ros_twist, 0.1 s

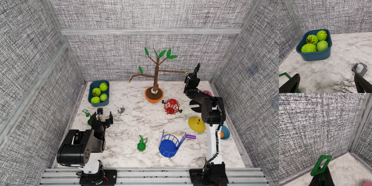R 668 -363 143, 86 -47 -18, -48 -88 1, 8. L 354 320 109, 98 10 -19, 8 -99 -9, 93. Camera -123 70 887, 64 0 -77, 0 -100 -1

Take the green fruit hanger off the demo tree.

right_twist: {linear: {x: -0.001, y: 0.004, z: -0.010}, angular: {x: 0.01, y: 0.01, z: 0.02}}
right_gripper: {position: 0.000}
left_twist: {linear: {x: 0.000, y: 0.000, z: 0.000}, angular: {x: 0.00, y: 0.00, z: 0.00}}
left_gripper: {position: 0.093}
